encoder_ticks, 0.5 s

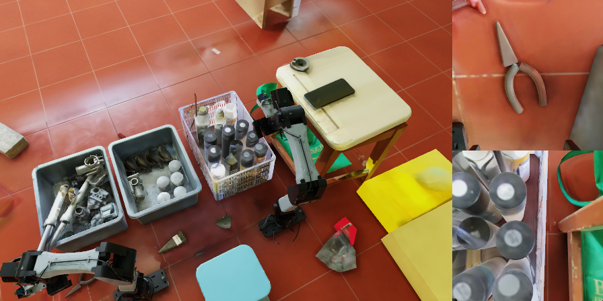R joints -12 76 99 -83 -7 -12, 278 -352 320, 51 1 -86, 1 -100 -1, 95. L joints 65 79 70 -78 6 -29, 115 514 159, 12 -1 -99, 99 6 12, 57. Camera -330 119 1330, 48 -24 -84, -44 -90 0
1908,2909,3170,1106,1971,1916,95,2787,2949,2840,1160,2119,1717,57

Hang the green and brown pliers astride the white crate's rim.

1908,2909,3170,1106,1971,1916,95,2809,3029,2809,1206,2112,1643,57
